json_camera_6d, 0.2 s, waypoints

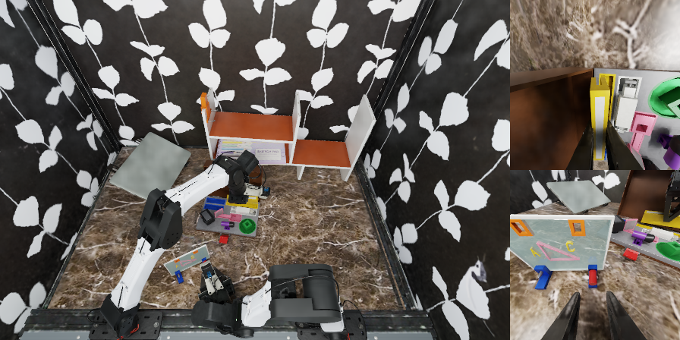R -147 335 817, -42 -39 82, 89 -35 29, 36. L -46 108 981, 14 46 88, -10 89 -45, 16. Camera 882, 2 -65 -76
{"right": {"position": [-0.147, 0.335, 0.817], "rotation": [-0.174, -0.851, -0.496, 0.889, -0.352, 0.292], "gripper": 0.036}, "left": {"position": [-0.046, 0.108, 0.981], "rotation": [0.985, 0.028, -0.168, -0.101, 0.889, -0.446], "gripper": 0.016}}

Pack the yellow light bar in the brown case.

{"right": {"position": [-0.147, 0.334, 0.817], "rotation": [-0.174, -0.850, -0.497, 0.890, -0.352, 0.291], "gripper": 0.035}, "left": {"position": [-0.047, 0.118, 0.989], "rotation": [0.985, 0.043, -0.165, -0.115, 0.884, -0.453], "gripper": 0.000}}
